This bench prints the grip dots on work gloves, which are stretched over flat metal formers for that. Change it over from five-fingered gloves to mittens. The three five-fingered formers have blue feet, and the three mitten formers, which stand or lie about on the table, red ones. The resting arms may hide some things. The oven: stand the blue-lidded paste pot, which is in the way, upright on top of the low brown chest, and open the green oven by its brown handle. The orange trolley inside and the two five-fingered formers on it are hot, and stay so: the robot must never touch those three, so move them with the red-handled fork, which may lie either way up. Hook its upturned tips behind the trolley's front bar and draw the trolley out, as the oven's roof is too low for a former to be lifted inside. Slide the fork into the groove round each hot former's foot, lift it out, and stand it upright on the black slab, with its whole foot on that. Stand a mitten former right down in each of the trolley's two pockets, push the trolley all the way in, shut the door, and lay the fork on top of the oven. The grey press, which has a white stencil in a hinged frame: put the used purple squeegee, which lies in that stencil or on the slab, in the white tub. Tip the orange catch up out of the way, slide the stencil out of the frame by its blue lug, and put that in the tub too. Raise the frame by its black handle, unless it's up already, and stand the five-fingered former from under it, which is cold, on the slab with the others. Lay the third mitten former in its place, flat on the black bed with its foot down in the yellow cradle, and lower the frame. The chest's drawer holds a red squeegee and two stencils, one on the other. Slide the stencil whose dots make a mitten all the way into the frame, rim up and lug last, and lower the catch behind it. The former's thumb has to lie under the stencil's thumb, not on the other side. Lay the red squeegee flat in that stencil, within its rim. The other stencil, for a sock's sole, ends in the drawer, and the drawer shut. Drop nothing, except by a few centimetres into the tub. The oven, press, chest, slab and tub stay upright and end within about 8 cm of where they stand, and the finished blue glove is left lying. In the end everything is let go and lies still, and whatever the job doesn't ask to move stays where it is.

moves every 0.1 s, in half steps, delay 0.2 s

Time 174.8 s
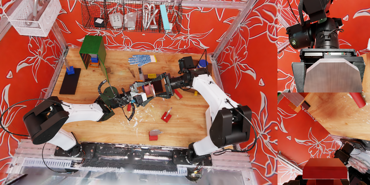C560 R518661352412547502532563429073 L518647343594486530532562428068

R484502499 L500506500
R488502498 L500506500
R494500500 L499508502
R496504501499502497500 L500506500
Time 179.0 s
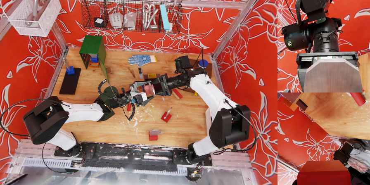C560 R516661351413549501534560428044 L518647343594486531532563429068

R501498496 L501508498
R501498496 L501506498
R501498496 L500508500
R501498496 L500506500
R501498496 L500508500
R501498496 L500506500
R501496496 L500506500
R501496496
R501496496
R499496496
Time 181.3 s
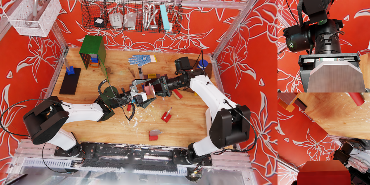C560 R516662350413549501533560427044 L518647343594486530532563429089

R501492498 L457532485493504508500
R501492498 L460524486494502506500
R501492498 L458522486494500504500
R499492497 L464522488494500504500
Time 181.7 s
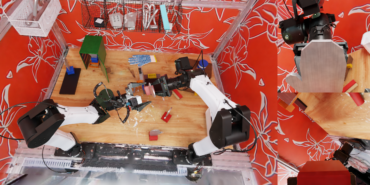C560 R516662350413549501533560427044 L512651340595490529529562427089

R499492497 L467506493499498502500
R501492498 L468486495504496495500
R500494500 L476486496503496497500
R500494500 L485496499
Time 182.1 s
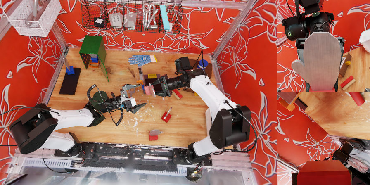C560 R516662350413549501533560428044 L507651338595489529529562427089

R498494499 L493508502
R498494499 L494516504
R500494500 L495516502
R500494500 L495516502
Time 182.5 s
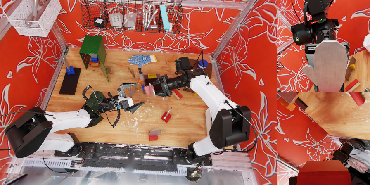C560 R516662350413549501533561428044 L505648337595486529532563429089

R500494500 L495516502
R498494499 L495518502
R500494500 L495516502
R500494500 L497516503
R500494500 L497512503
R498494499 L497512503
R498494499 L497514503
R500494500 L497512503
R500494500 L497512503
R500494500 L497512503
R498494499 L497512503
R498494499 L497512503
R498494499 L497512503
R500494500 L499510502
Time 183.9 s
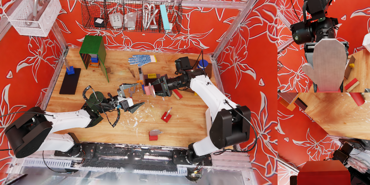C560 R516662350413549501533561428044 L505649337595486530531563429089

R500494500 L499506502
R500494500
R500494500
R500494500
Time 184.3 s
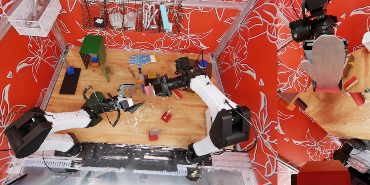C560 R516662350413549501533561428044 L504650338595487530531562428089

R498494499
R498494499
R504490501505494493490 L495512513489488501460
R509488505507488486490 L491522526479474499460
R510484520514484479490 L479548535462456500479
R512492534514484473490 L472564539450442498500
R514504539512484470490 L465580534443436499500
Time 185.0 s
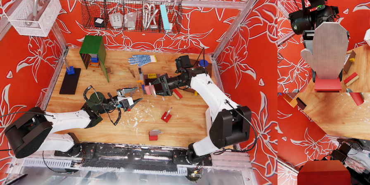C560 R516659351414551500537562431044 L503652340592490537535559427050

R518508540511484468490 L460586537439430500500
R519514543512484466490 L457590534439430500500
R520520545514482465490 L458592530438428502500
R523528544514480460490 L455596527438428502500
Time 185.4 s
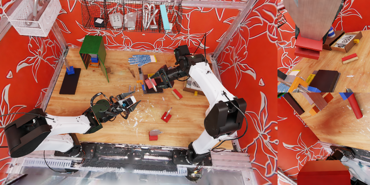C560 R517656358421561500549564441044 L500665342580506560553540426050

R525534545514480458490 L456598523439430504500
R531546564523474446490 L459594522441430505500
R535558582530468436490 L458592517441430505500
R536572605537464430490 L457590513443432506500
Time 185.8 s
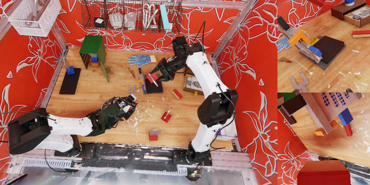C560 R520656366430571501562561451044 L496677344560526575572523434050

R539586615539464429490 L455590508442432508500
R537600625544466428490 L458588506444434508500
R536604635549468430490 L458584505446436509500
R530616633548472434490 L466570507455444508500
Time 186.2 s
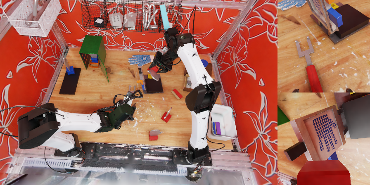C560 R523664385454588510586547478044 L491691347532553578590508458050

R523622637549474439490 L469556510461452508500
R515626609536480451490 L483534511474468502500
R507634583523484464490 L498518512485480495500
R508602543512492477490 L502508505493490495500
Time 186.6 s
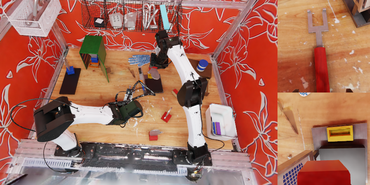C560 R525678400476594522597525497044 L489700349513569571598503479050

R507564517506498487490 L505506504496494499500
R505528510507500492490 L506504502
R501498515510500495490 L506504502
R500496513507502498490 L505504504
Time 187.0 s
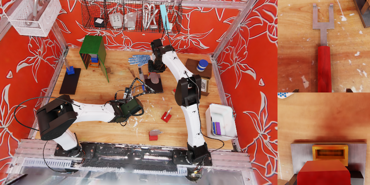C560 R526697405486596524599513505044 L488701350510573568599499487050

R501510504501502498490 L505502504
R501512503 L505502504
R503510503 L503502503
R503510503 L503502503
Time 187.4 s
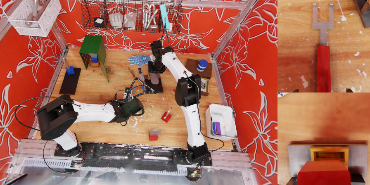C560 R526698406486596525599513505044 L488702350509573567599499487050

R503510503 L503502503
R503510503 L503502503
R503510503 L503502503
R503510503 L503502503
R503510503
R503510503
R503510503
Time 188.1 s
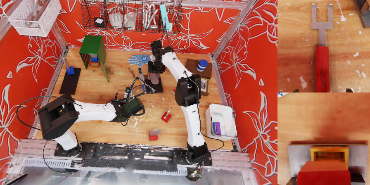C560 R526698406486596525599513505044 L489702350509574567599500487050

R501510503
R501510503
R499510502
R502518507501504498490
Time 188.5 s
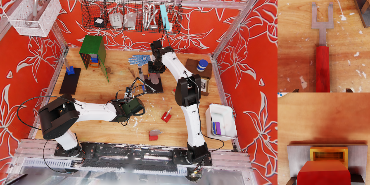C560 R527698406487596525599512505044 L489702350508574567599500488050

R502528511501504496490
R501534511
R500542506
R499542502
R499540502
R506514508504502499490
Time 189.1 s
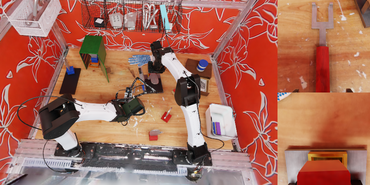C560 R527700407488596526599511505044 L489702350508574567599500488050

R514492515509502499490
R517486519511502498490
R519480526516502497490
R511480529525502496490
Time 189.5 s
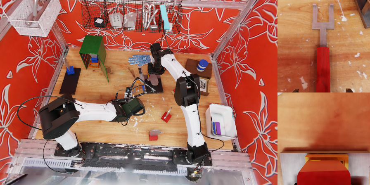C560 R527703407488596526599511505044 L489702350508574567599500488050

R504478531532500494490
R502478532537500490490
R503478533541502487490
R503478528541502487490
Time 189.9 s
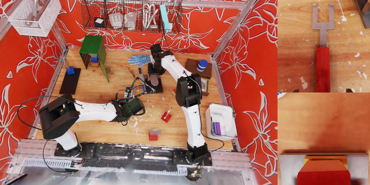C560 R527703408489594532599510505044 L489702350508574567599500488050

R499478521538502488490
R499482508531500490490
R499488502524500491490
R501490496517500493490
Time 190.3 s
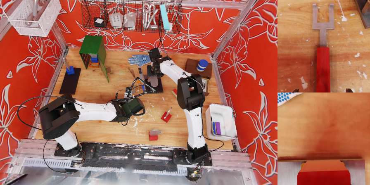C560 R527704408495589545600502506044 L489702350508574567599500488050

R502492494511500493490
R502492494506500496490
R501492496
R503498492
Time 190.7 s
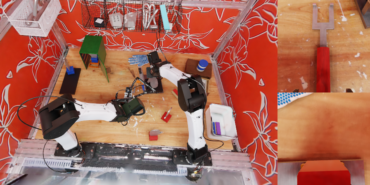C560 R527704408498586552600499506044 L489702350508574567599500488050

R501502490499498497490
R503508486496498499490
R503514484492498497490
R503518480490498499490
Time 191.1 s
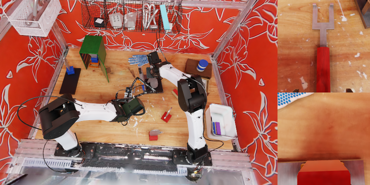C560 R527704408498585552600499506044 L489702350508574567599500488050

R503518480490498499490
R502518482490498499490
R504518482491498497490
R505518480491498497490
R505518480491498497490
R504518482491498497490
R504518482491498497490
R504518482491498497490
R504518482492498497490
R504518482492498497490
R504518482492498497490
R504518482491498497490
R504518482492498497490
R504516482492498497490
R501490490496498499490
R499464497499500502490
R504482489484502503490
R510496482473502505490
R510500491477504507490
R506506496478504507490
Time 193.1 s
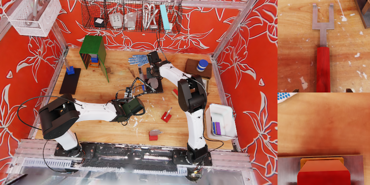C560 R527703406498588548600499507044 L489702350508574567599500488050

R510508497478506507490
R505498498478506509490
R503492497477506511490
R505492493475506512490
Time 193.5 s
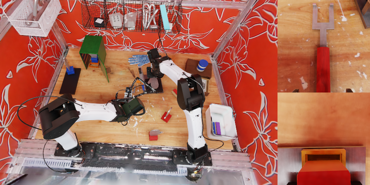C560 R527704404496593537600501507044 L489702350508574567599500488050

R506496489473506512490
R505496498478506509490
R503496503485506507490
R501494509491504507490
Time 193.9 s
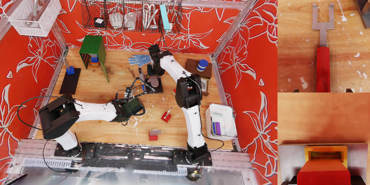C560 R527702404492596527600506506044 L489702350508574567599500488050

R502494511495504507490
R504494512497504508490
R505496510498506506490
R501492509501502504490
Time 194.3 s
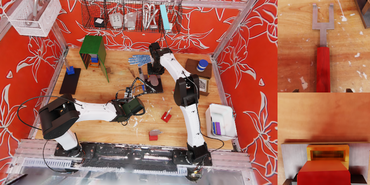C560 R526701404490597523599509505044 L489702350508574567599500488050

R493486508505500504490
R493486508505500504490
R494488511505500504490
R498488512505502504490
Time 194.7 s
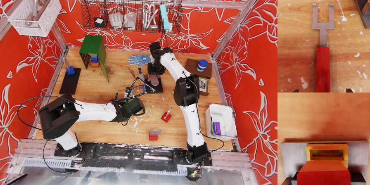C560 R527701404490597522599509505044 L489702350508574567599500488050

R498488512505502504490
R498488512505502504490
R498488512505502504490
R498488512505502504490
R496488511505502504490
R497488509505500504490
R497488509
R497488509
R497490508
R497490508
R497488508
R497490508
R497490508
R497490508
R497490508
R497490508
R497490508
R497490508
R498492506
R499494504
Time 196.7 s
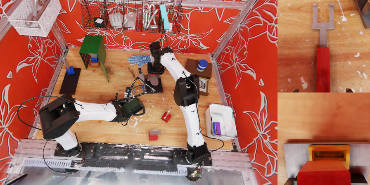C560 R526700405488597522599511505044 L489702350508574567599500488050

R499496502
hold
R499496502
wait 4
R505492510506504500490
R510486520512508502490
R511492518510508501490
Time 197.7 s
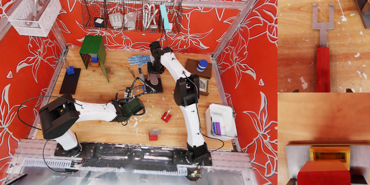C560 R526700405488597523599511505044 L489702350508574567599500488050

R513500511506506500490
R517500506505504498490
R518502504506502496490
R520498509508502494490
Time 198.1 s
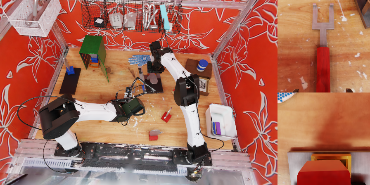C560 R525700408487595527599512504044 L489702350508574567599500488050

R522488516513500494490
R516480520521500495490
R510478520526500492490
R507478517532500488490
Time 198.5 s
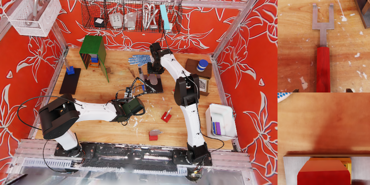C560 R526703409487595528599512504044 L489702350508574567599500488050

R505478516537500485490
R502478513539500486490
R498478512539500486490
R499484504532500486490
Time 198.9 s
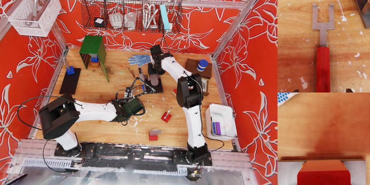C560 R528703409491592538600508505044 L489702350508574567599500488050

R499488497524500487490
R501490492517500489490
R501492490511500491490
R503492491509500493490
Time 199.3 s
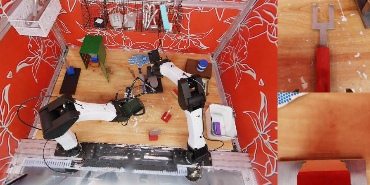C560 R527704408496588548600502506044 L489702350508574567599500488050

R505492493506500494490
R505498491502500494490
R506504489
R506510487498498495490
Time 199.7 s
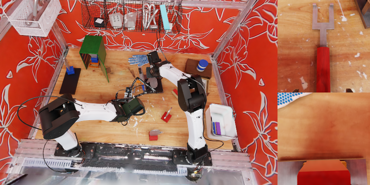C560 R527704408497586551600500506044 L489702350508574567599500488050

R507514486495500496490
R508518484493500495490
R508518484493498495490
R508518484493500495490
R508518484493500495490
R508518484493500495490
R508518484493500495490
R510518484493500495490
R510518484493500495490
R510518484493500495490
R508518484494500494490
R508518484494500494490
R508518484493500495490
R508518484493500495490
R508518484493498495490
R502492488496498499490
R496464492499498502490
R505480485484500503490
R512496479471502505490
R510500484475502504490
R512518483473504504490
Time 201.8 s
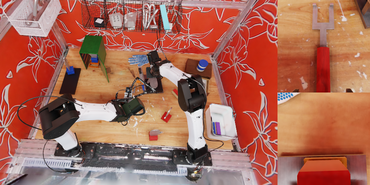C560 R526702406496588547600501507044 L489702350508574567599500488050

R515536475468504502490
R512534477465504503490
R510522476466502505490
R511516474466502505490
